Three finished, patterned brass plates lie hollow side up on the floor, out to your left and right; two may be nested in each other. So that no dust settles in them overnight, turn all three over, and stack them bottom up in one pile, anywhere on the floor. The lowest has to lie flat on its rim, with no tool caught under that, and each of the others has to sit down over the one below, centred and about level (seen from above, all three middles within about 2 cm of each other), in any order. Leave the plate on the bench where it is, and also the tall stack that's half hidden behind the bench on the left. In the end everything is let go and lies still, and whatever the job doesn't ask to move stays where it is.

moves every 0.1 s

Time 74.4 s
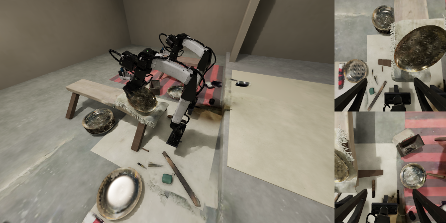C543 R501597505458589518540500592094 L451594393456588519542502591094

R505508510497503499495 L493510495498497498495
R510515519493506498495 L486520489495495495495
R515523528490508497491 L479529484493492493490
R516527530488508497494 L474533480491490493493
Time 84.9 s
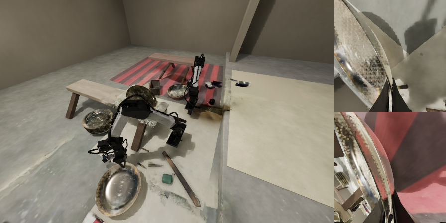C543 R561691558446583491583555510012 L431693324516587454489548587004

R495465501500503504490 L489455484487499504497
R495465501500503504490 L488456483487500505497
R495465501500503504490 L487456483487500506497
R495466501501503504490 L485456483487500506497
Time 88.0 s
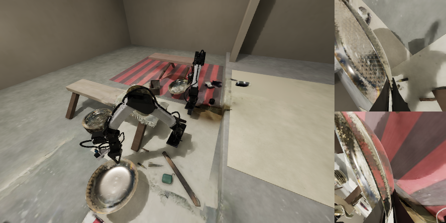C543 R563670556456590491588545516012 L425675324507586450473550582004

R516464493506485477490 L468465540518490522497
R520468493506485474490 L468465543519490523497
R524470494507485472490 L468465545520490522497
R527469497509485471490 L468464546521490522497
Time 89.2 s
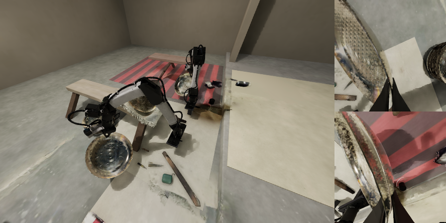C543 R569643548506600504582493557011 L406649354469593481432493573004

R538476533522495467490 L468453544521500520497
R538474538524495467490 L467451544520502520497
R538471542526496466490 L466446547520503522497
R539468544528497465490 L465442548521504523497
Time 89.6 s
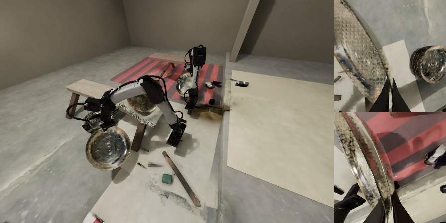C543 R570641548515598511575481564011 L401642361461591487428479566004

R539466546529498465490 L465440549521504524497
R538469544527501468490 L468448540518505521497
R538466547529502468490 L467446542518506522497
R538462550531503467490 L465442544518507524497
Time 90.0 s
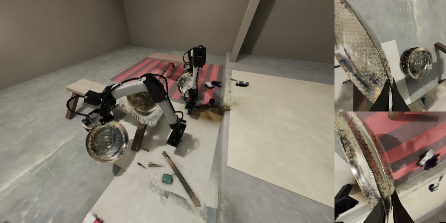C543 R571640549521596519567472568011 L398635367454589493427467560004

R537462549531504468490 L468446540516508522497
R538457551533505467490 L466439545518509525497
R538458550532507470490 L468443538516510523497
R538458548530508472490 L471448533514510521497
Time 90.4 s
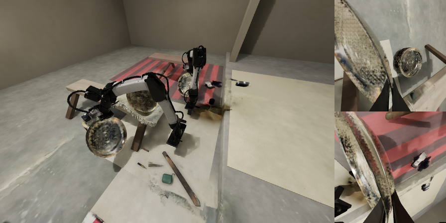C543 R571640550526593525561464570011 L396631372448585496428459556004

R538458547529509473490 L473453529512511519497
R537454549533508471490 L472445536514511521497
R537455548532509471490 L473446536513511521497
R537454548532510472490 L473447535512512521497
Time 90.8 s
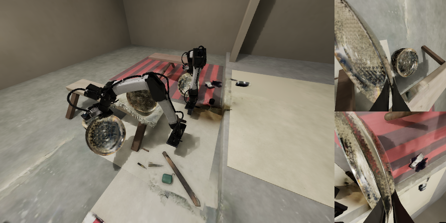C543 R571640550527592528558461571011 L395629374446584497428455553004

R537453548531511474490 L475451532511513520497
R537453547531512475490 L476454528511512518497
R537454547531512475490 L476456526510512518497
R537454546530512475490 L477456526510512518497
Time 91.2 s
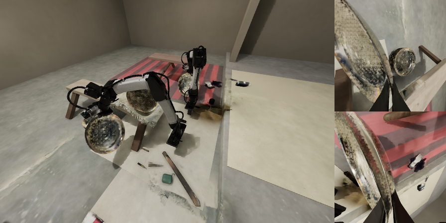C543 R571639551528591529557459571011 L393626376443582499430452553004

R537455545530512475490 L478459525509512517497
R535452546532510473490 L479456533512511518497
R534451547535508471490 L480455540514510518497
R532454544532508473490 L484465536512508514497
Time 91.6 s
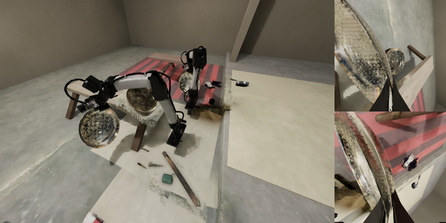C543 R572637554534586538552449568011 L389616381433574506440441553004

R529452545533508473490 L486466538514507513497
R528448546535508473490 L487465538515505513497
R526444547538508472490 L486460540517505514497
R528443545537510475490 L488464533515505513497
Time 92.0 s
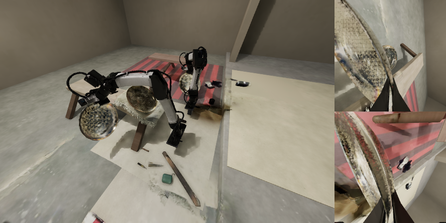C543 R571638556537581545543442569011 L387610389428568512445433549004

R530441543536512478490 L489470524512505511497
R531440540534514480490 L490477515509505509497
R532441538533515481490 L491483511508504507497
R532442536532516482490 L492485510507504507497
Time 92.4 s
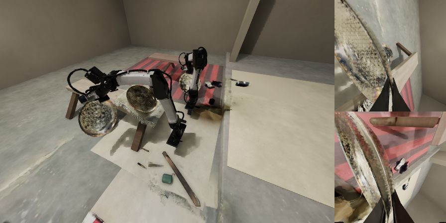C543 R571638558538578549540438568011 L386606392426565515447429547004

R531443535532516482490 L492486510507504507497
R530443534532516483490 L492486511506505507497
R526442536535514481490 L493478521509505509497
R521442536537511479490 L494471530511505510497
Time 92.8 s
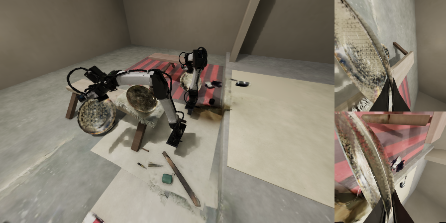C543 R573635560543573553537432563011 L384604394423561519451425544004

R517443535539509478490 L495464536512504511497
R516446531535510481490 L497467534510505510497
R515444529537511481490 L499463537511506511497
R514441528540511481490 L500461537512505512497
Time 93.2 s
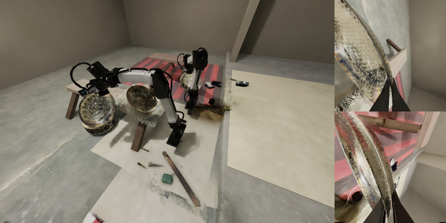C543 R571636563546563562525423559011 L384598404420554526457418539004

R514438526543512480490 L500460538512505512497
R513447522546513481490 L502458543513506512497
R512454518549515482490 L503457545513507512497
R514455516549516485490 L503462536511506511497
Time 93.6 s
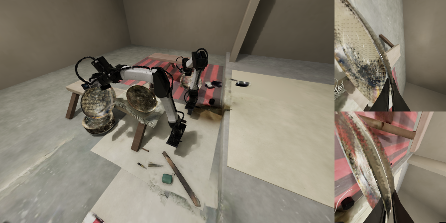C543 R569638564547553570513417554011 L384591414418547533464413534004

R515466514547517487490 L504467532511506510497
R516476512544517489490 L505473531510506508497
R516485510542517491490 L505476527509506507497
R516492509539517492490 L504479523508505507497
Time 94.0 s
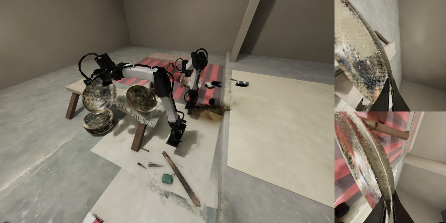C543 R569639566549544575509412546011 L386586421417541538468410529004

R516489507537517494490 L503482518506504506497
R516488506536517495490 L502484515505504505497
R517483505536517496490 L501486512504504505497
R518478506537518497490 L501487510504504504497
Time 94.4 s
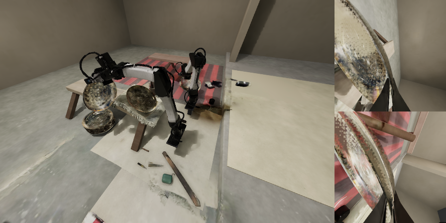C543 R568646565550542576505411546011 L386585423417540539470409528004

R518474506537518498490 L501487510504504504497
R518475505535517499490 L501487510504504504497
R517478503533516500490 L501487510504503504497
R515480502530515501490 L500488509503503504497
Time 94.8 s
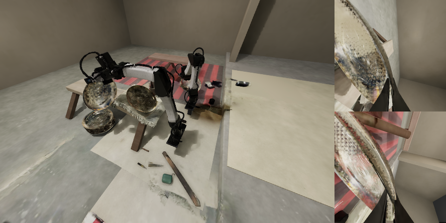C543 R569646566554532578503407536011 L386584424417538541471408527004

R514481501526513501490 L500491506502502503497
R513481501524513502490 L499494502
R513481500522512503490 L498497498
R513481500521512503490 L498499495
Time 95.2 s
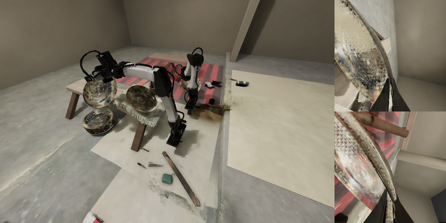C543 R570646567555529578503406533011 L386582427418535544474407526004

R513481499521512503490 L498501495
R513481499521512503490 L498501495
R512481499520511504490 L498501496
R511480500519509504490 L499501497
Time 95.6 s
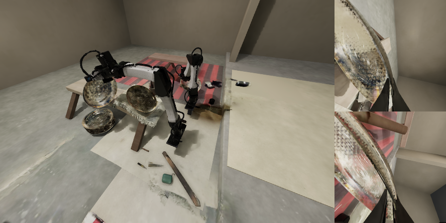C543 R571646567558525577504404528011 L386582427418535544474407526004

R508480501517507503490 L499502498
R505480502515505503490 L499501499
R503480503514503502490 L499501498
R502479504512502502490 L499501498
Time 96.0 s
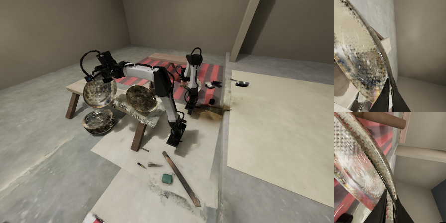C543 R572646566561523576506403524011 L386582427417535544474407526004

R501479504512501502490 L499501499
R500479505511501502490
R500480505511501502490
R500480505510501502490 L500502499
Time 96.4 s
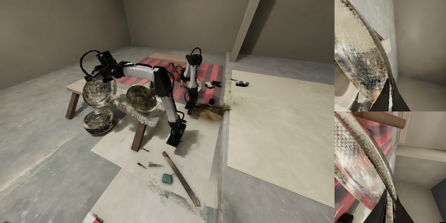C543 R572647566562522576506403523011 L386581426417535544474407526004

R500480505510501502490 L500503499
R500500500500500500490 L500500500
hold
hold
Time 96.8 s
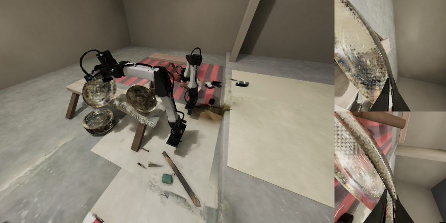C543 R572647566562522576506403523011 L386580426417534544475407525004

L500503500
L500506500
L500506500
L500506500
R501486505505500501505 L500506500
R503472509510501502500 L500506500
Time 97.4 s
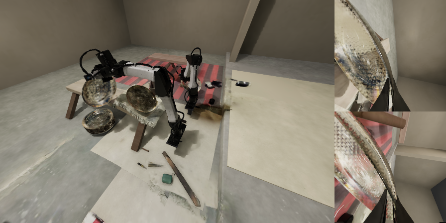C543 R572647566562522576506403523011 L386580426417534543475407526004

R509470518510500502500 L500505500
R516468527510500502500 L499504500
R518474535510500502500 L499503501
R515482539510498501500 L499503501
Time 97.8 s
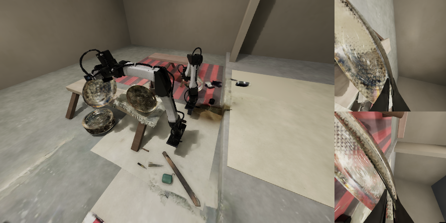C543 R580645569566521572508403521011 L387581426417535543474407526004

R503492533509495501500 L499502501
R494498525508493501500 L499502500
R487491516508493501500 L499502500
R484493512507492502500 L499502501
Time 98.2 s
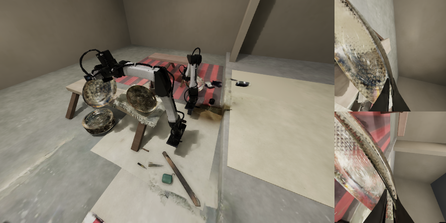C543 R582647572567519572507402520011 L387581426417535543474407526004

R479496503505493503500 L499502501
R473499495505493503500 L499502501
R466503486504493504500 L499502500
R463507480503493505500 L499502500
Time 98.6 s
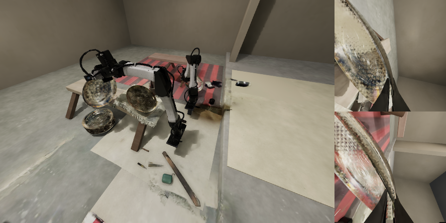C543 R577647568567518572506402518009 L387581426417535543474407526004

R462513476501493507500
R463518472499494507505 L499502501
R466528470495494506540
R469537467491495504540 L499502500
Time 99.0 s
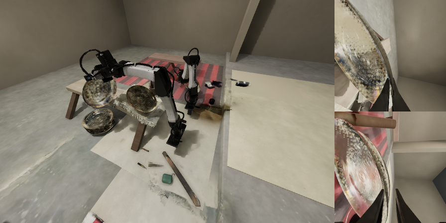C543 R566646562564514576514401506034 L387581426417535543474407526004

R479542471487495502527
R483556467480496499524
R483562465477496498522 L500502501
R487562467475495496510
